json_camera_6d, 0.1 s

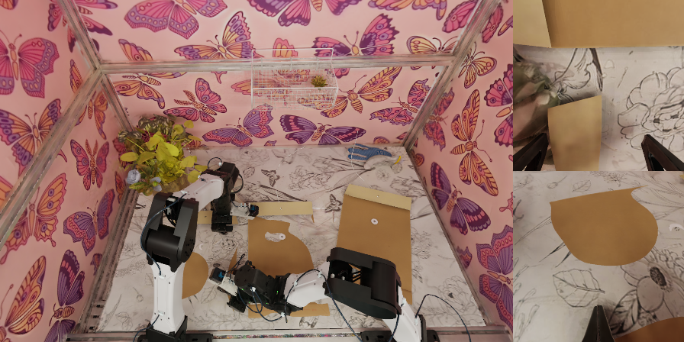R -105 358 856, -77 20 61, 28 -75 60, 0. L -109 173 989, 1 60 80, -2 80 -60, 91. Camera 904, -2 -63 -78
{"right": {"position": [-0.105, 0.358, 0.856], "rotation": [-0.576, -0.632, -0.518, 0.283, -0.749, 0.600], "gripper": 0.000}, "left": {"position": [-0.109, 0.173, 0.989], "rotation": [1.000, 0.013, -0.016, -0.020, 0.801, -0.599], "gripper": 0.091}}

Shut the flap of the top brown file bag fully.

{"right": {"position": [-0.097, 0.367, 0.863], "rotation": [-0.605, -0.623, -0.495, 0.283, -0.750, 0.598], "gripper": 0.000}, "left": {"position": [-0.109, 0.179, 0.979], "rotation": [1.000, 0.014, -0.016, -0.021, 0.798, -0.602], "gripper": 0.079}}
